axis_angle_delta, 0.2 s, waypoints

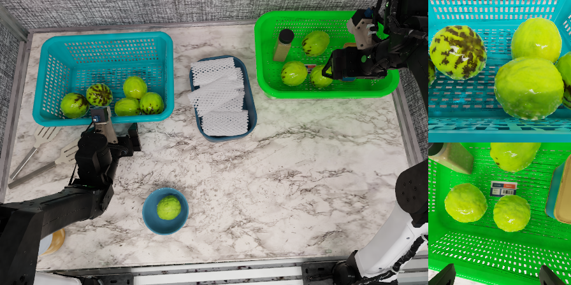R 489 -332 144, 32 18 -93, 5 -98 -17, 79. L 410 254 41, 86 0 -51, 0 -100 0, 92. Camera 143 5 750, 28 -2 -96, -5 -100 0

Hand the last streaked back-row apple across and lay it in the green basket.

right position: -1.0 -0.1 2.1; rotation: -0.33 -0.95 0.03 1.2; gripper: 8.0
left position: 0.4 -0.1 0.1; rotation: -0.45 -0.61 -0.65 0.4; gripper: 9.3
